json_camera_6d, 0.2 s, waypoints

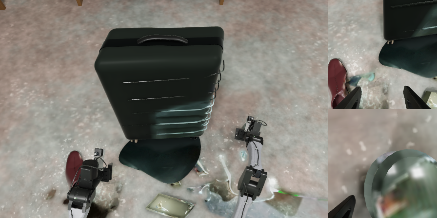R 493 152 1497, 10 -5 99, 98 16 -9, 85. L -272 254 1120, 12 -27 96, 99 11 -10, 62. Camera 1436, -1 -46 -89
{"right": {"position": [0.493, 0.152, 1.497], "rotation": [0.158, -0.985, -0.066, 0.983, 0.163, -0.088], "gripper": 0.085}, "left": {"position": [-0.272, 0.254, 1.120], "rotation": [0.079, -0.957, -0.279, 0.989, 0.109, -0.096], "gripper": 0.062}}

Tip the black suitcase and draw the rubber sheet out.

{"right": {"position": [0.480, 0.139, 1.395], "rotation": [0.155, -0.984, -0.091, 0.982, 0.163, -0.093], "gripper": 0.085}, "left": {"position": [-0.228, 0.203, 1.099], "rotation": [0.013, -0.837, -0.546, 0.990, 0.086, -0.109], "gripper": 0.050}}
